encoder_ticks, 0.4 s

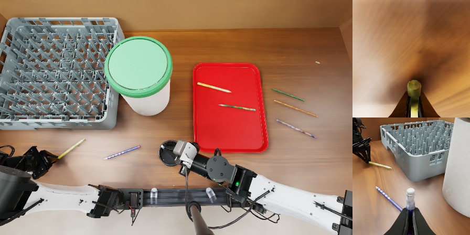R joints 63 64 13 38 1 0, 153 58 179, 43 87 -23, 89 -45 -1, 6. L joints 72 113 63 -50 16 -55, 145 506 15, 21 -23 -95, 78 63 2, 8. Camera 63 30 785, 31 0 -95, -2 -100 0
2767,2781,2201,2484,2060,2044,6,2863,3329,2768,1480,2229,1422,8

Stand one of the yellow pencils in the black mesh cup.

2760,2771,2183,2494,2054,2037,34,2863,3329,2768,1480,2229,1422,0
